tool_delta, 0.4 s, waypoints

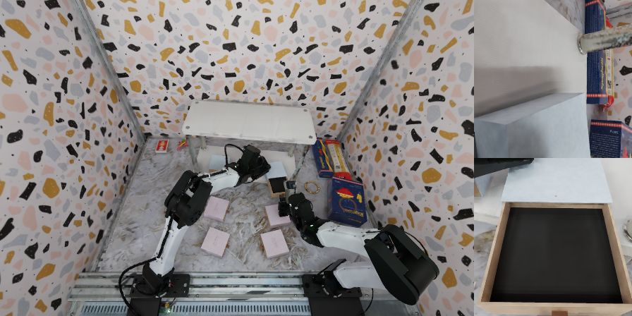R 217 782 438, -14 51 85, 99 0 17, 23. L 160 757 582, 69 51 51, 59 -81 1, 5. Camera 870, 1 77 64, 100 -2 0

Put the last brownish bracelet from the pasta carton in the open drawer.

R502528453500486498501 L490472507507497499500
